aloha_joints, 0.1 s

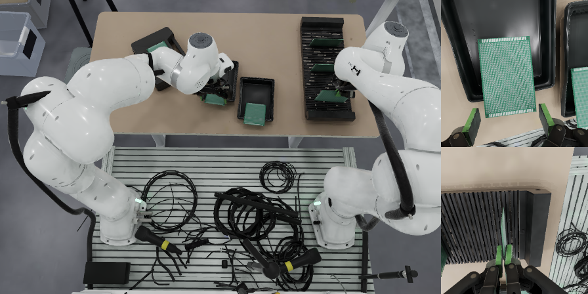R joints -10 -24 8 -151 11 126 82, 393 -410 105, 0 10 -99, -100 2 0, 3. L joints -30 2 -11 -133 -7 137 -26, 383 59 53, -2 -10 -99, -17 -98 10, 82. Camera -215 18 1148, 35 1 -94, 2 -100 -1
[-0.526, 0.028, -0.195, -2.324, -0.116, 2.384, -0.461, 1.00, -0.180, -0.423, 0.135, -2.637, 0.200, 2.205, 1.437, 0.04]

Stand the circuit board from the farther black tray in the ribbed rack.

[-0.527, 0.033, -0.197, -2.327, -0.114, 2.395, -0.465, 1.00, -0.179, -0.416, 0.137, -2.643, 0.203, 2.218, 1.439, 0.00]
